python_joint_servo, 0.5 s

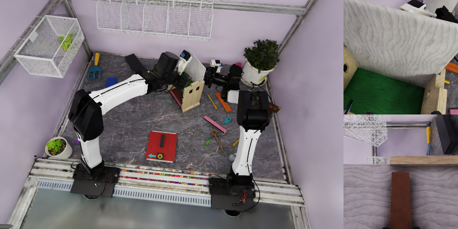R joints 4 127 76 55 -70 95, 507 -114 182, 30 95 0, 0 1 -100, 18. L joints -40 107 92 -19 0 -2, 423 -51 238, 63 -54 -56, -63 -78 5, 47. Camera -160 -30 888, 50 3 -87, 10 -100 2
right.servo_j([0.069, 2.223, 1.329, 0.969, -1.216, 1.657])
right.gripper.move(0.018)
left.servo_j([-0.698, 1.863, 1.612, -0.337, -0.002, -0.043])
left.gripper.move(0.047)

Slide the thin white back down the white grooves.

right.servo_j([0.071, 2.261, 1.320, 1.004, -1.213, 1.641])
right.gripper.move(0.000)
